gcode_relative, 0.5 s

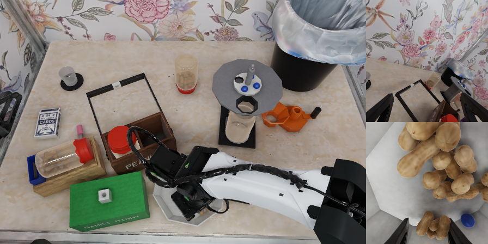R 162 -14 32, 0 0 -100, 63 -78 0, 51. L 323 392 261, 86 -51 7, -46 -70 55, 92. Camera 3 -1 710, 51 3 -86, 3 -100 -2

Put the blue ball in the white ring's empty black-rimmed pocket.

T1 G91 G1 X8.2 Y-11.9 Z22.1 A-0.1 B0.0 C6.7 S46.7
T2 G91 G1 X0.0 Y0.0 Z0.0 A0.0 B0.0 C0.0 S91.4
